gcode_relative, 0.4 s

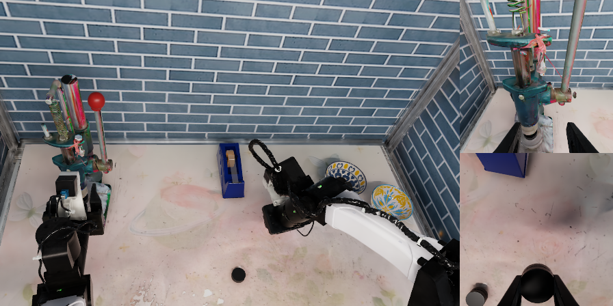R 427 -89 84, 32 6 -95, 22 -98 1, 33. L 453 347 203, 99 1 -14, 1 -100 -1, 49. Camera 3 194 888, 61 -19 -77, -12 -98 14

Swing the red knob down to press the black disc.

T1 G91 G1 X38.9 Y-101.5 Z1.8 A0.1 B-0.1 C-10.7 S19.8
T2 G91 G1 X13.4 Y-22.5 Z99.6 A0.0 B0.8 C-1.4 S54.1
